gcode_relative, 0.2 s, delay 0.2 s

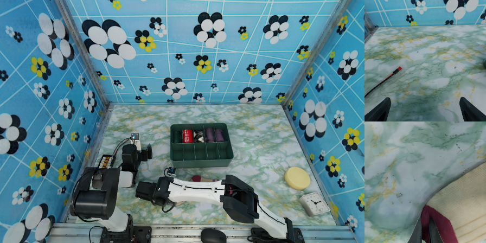R 161 146 21, 35 1 -94, -21 -97 -9, 9. L 388 296 68, 90 1 -43, 0 -100 -3, 90. Camera -114 71 879, 63 1 -77, 1 -100 -1

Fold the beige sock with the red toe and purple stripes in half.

T1 G91 G1 X0.1 Y-2.7 Z20.0 A0.9 B2.1 C0.1 S0.0
